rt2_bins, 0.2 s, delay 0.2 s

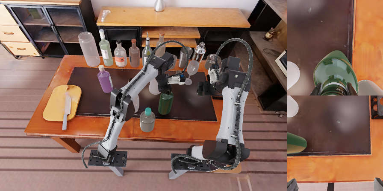R 271 -273 312, 45 0 -89, -1 -100 -1, 93. L 335 -96 219, -1 -43 -90, -100 -4 3, 30. Camera -178 32 910, 57 2 -82, 4 -100 1

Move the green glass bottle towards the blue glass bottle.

0 128 128 128 128 128 128 0 140 144 134 125 127 158 255
